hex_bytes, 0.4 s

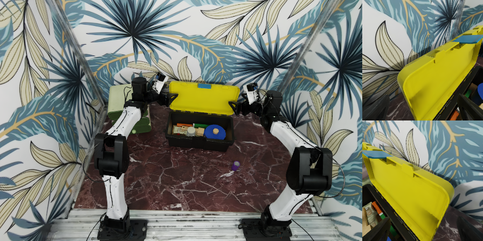R 289 639 634, -57 27 78, 81 0 59, 88. L -51 625 678, 74 25 63, 65 1 -76, 88. Camera 904, 1 79 61, 100 -1 0

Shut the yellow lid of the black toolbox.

82D6C78658FA8297CB00883A9718876EF846816007
